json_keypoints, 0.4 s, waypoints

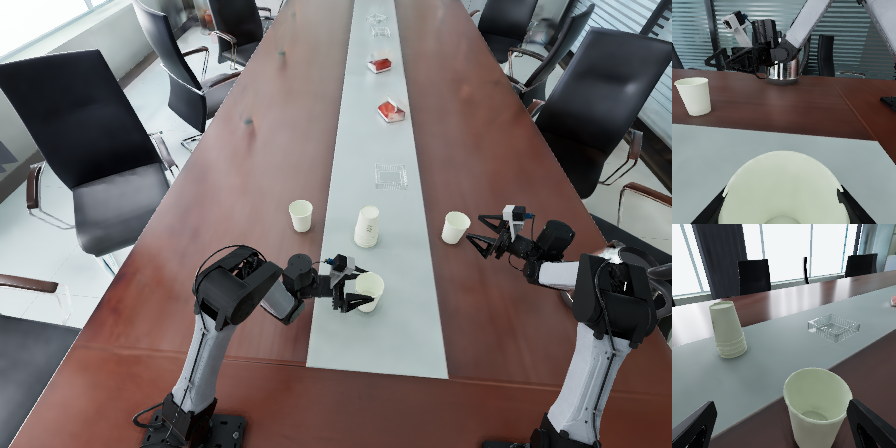R 533 -303 123, 53 85 -5, 84 -53 -6, 93. L 333 1 90, 10 -100 -2, -100 -10 2, 70. Camera -94 65 810, 66 4 -75, 8 -100 2
{"right": {"points": [469.4, -404.3, 129.4, 485.5, -272.6, 126.3, 580.9, -333.1, 119.8]}, "left": {"points": [321.7, 120.7, 92.6, 288.5, -3.0, 91.1, 377.9, 5.6, 89.2]}}

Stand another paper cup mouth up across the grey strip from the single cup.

{"right": {"points": [427.5, -371.7, 141.8, 423.1, -238.9, 139.0, 527.9, -284.8, 136.9]}, "left": {"points": [321.6, 120.8, 93.7, 276.1, -4.2, 92.8, 390.2, 6.9, 92.7]}}
